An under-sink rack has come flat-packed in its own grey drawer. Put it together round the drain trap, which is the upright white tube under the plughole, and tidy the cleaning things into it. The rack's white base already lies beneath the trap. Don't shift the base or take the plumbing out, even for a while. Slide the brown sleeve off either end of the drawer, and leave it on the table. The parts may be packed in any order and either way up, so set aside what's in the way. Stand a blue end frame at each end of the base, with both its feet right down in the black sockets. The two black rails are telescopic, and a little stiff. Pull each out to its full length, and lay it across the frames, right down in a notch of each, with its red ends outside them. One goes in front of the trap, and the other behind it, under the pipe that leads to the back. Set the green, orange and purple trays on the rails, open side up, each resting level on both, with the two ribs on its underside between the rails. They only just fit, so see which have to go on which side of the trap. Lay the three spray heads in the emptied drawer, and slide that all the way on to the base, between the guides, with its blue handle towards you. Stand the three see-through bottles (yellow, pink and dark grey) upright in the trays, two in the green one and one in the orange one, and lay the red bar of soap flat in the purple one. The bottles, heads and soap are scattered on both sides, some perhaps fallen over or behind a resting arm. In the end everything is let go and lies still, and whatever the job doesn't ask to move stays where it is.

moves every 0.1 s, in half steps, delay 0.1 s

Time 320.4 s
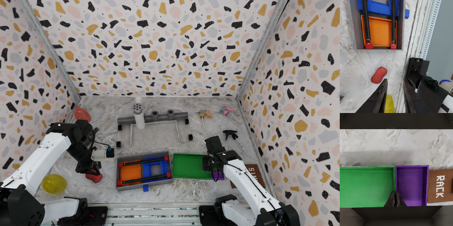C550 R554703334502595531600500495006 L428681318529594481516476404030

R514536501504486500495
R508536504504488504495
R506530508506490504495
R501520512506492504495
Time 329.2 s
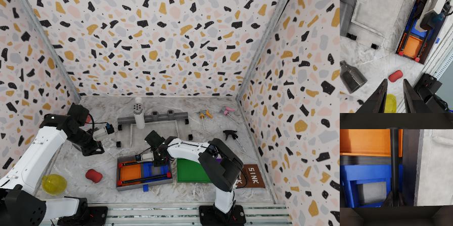C550 R484711345469593517482476596014 L428671340529595513550497414030

R512512493498500496487 L499494516
R512512493 L500498508
R512512493 L500498502
R512512493
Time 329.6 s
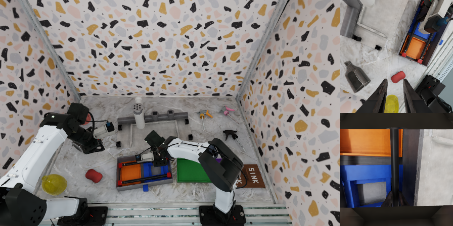C550 R484711345469593517482476596014 L427671343528595516551500414030

R512512493
R512492493
R512478493
R512466493
R510464495
R508456498
R506452498
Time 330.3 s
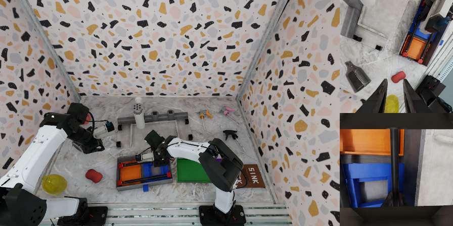C550 R484711345471594516482479596014 L427671343528594517551500414030

R504448500
R502446504
R500442506504500504490
R500440506506500504490
